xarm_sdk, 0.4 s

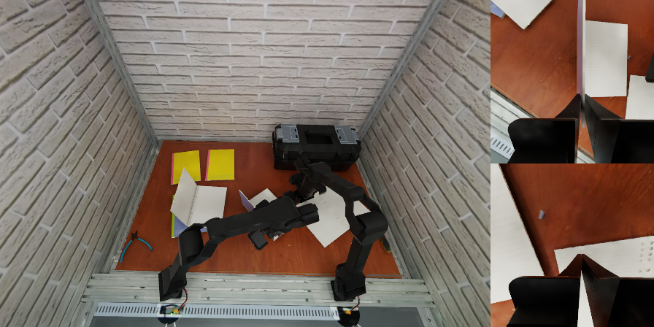R 348 -202 48, 6 2 -100, 40 -92 0, 0. L 179 -40 158, 33 10 -94, 62 -78 13, 2. Camera -122 52 890, 63 0 -78, 1 -100 1
right.set_servo_cartesian([348.0, -202.1, 47.9, 179.7, -3.6, 23.7])
right.set_gripper_position(0)
left.set_servo_cartesian([179.0, -40.3, 158.3, 171.9, -18.3, 40.9])
left.set_gripper_position(17)

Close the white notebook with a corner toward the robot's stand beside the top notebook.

right.set_servo_cartesian([349.0, -205.3, 50.0, 179.6, -3.7, 23.9])
left.set_servo_cartesian([178.9, -40.3, 162.5, 171.7, -18.2, 41.0])
left.set_gripper_position(0)
